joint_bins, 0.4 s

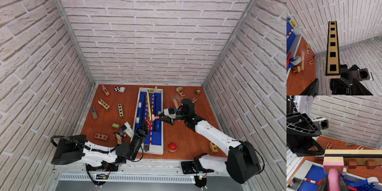R joints 20 72 43 7 -68 -34, 222 -37 259, -6 99 -13, 97 9 23, 17. L joints -84 71 18 70 -59 -62, 176 40 262, 91 -40 14, -21 -14 97, 53. Camera -118 50 890, 63 1 -78, 2 -100 1

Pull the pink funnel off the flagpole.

128 128 128 128 128 128 0 148 134 139 113 146 115 151
